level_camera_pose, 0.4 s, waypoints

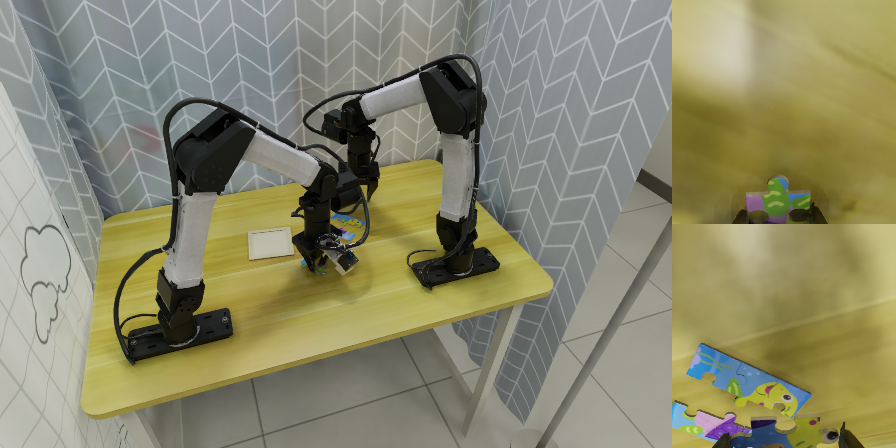R 55 686 959, 1 100 -1, 100 -1 2, 49. L -45 738 766, -3 100 -2, -71 -4 -71, 28. Camera 752, 0 63 78, 100 0 0
R514671490501600499600499502049 L489685442497600498429496429028

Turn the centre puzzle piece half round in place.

R514672490501600499600499502047 L490681442501600500429500429026
